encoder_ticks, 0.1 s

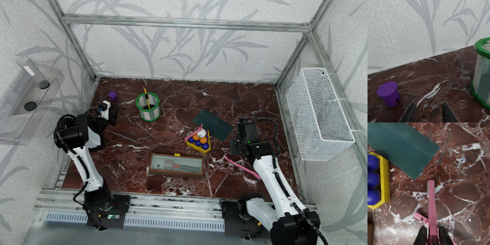R joints 13 59 46 -47 7 11, 255 -265 139, 49 0 -87, 1 -100 0, 12. L joints 20 125 40 81 40 9, 464 354 85, 94 -35 -5, -35 -93 -11, 30. Camera -139 -43 972, 51 3 -86, 6 -100 0
2198,2723,2568,1518,2122,2173,12,2276,3471,2501,2969,2498,2155,30

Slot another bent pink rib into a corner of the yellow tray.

2198,2723,2568,1518,2122,2173,0,2307,3516,2551,2942,2510,2134,30
